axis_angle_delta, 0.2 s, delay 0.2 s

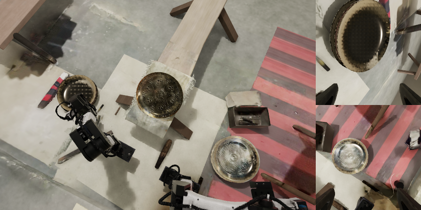R 115 -456 472, 28 -40 -87, -83 -56 0, 94. L 133 501 194, 27 65 -71, 26 66 70, 93. Camera 67 -32 1218, 24 13 -96, 47 -88 0

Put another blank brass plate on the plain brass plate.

right position: 0.0 0.0 0.0; rotation: 0.26 -0.73 -0.63 0.1
left position: -1.0 -2.4 -1.8; rotation: -0.90 0.44 0.00 8.1; gripper: 9.4
